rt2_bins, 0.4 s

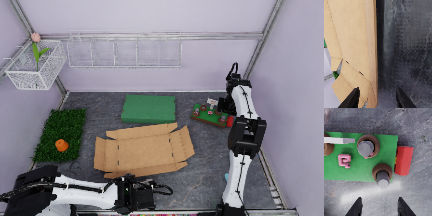R 478 -392 104, 18 -4 -98, -33 -94 -2, 46. L 153 84 47, 69 9 -72, -72 -8 -69, 48. Camera -128 -54 864, 65 -1 -76, -1 -100 0

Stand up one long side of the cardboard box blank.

0 133 125 123 128 131 122 128 131 129 124 128 128 128 123
